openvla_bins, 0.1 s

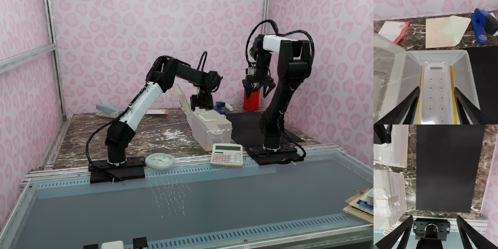R 306 -126 1369, -6 85 53, 96 -9 27, 80. L 66 -78 1588, -12 46 88, 99 -3 14, 62. Camera 520, 0 -95 -32

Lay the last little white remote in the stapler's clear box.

128 128 128 128 128 128 223 127 124 126 126 128 130 173
